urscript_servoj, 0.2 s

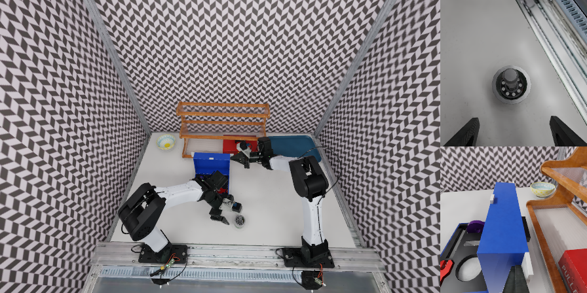R joints 19 125 77 17 -61 -28, 438 4 121, 10 96 -25, 99 -10 -1, 0. L joints -44 91 49 -31 36 63, 151 19 77, -25 -59 -77, -92 39 0, 76. Camera -139 46 908, 64 3 -77, 3 -100 -1
servoj([0.3302, 2.1886, 1.3524, 0.2968, -1.0695, -0.4930]) # right
rq_move(255) # right
servoj([-0.7724, 1.5835, 0.8590, -0.5496, 0.6285, 1.1076]) # left
rq_move(48) # left

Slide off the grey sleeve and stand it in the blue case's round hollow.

servoj([-0.8161, 1.6159, 0.8648, -0.4916, 0.6121, 1.0565]) # left
rq_move(47) # left
